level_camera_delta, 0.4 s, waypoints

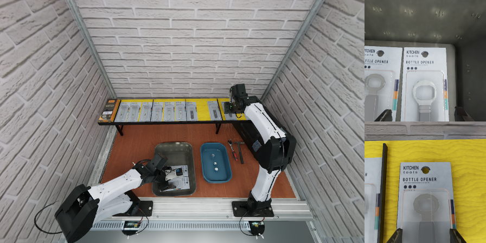R 295 654 625, 3 80 60, 100 -3 0, 49. L -42 830 252, 58 81 5, 9 -1 -100, 59. Camera 886, 1 78 63, 100 -1 0

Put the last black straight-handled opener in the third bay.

R496487511507498503496 L500500500500500500499
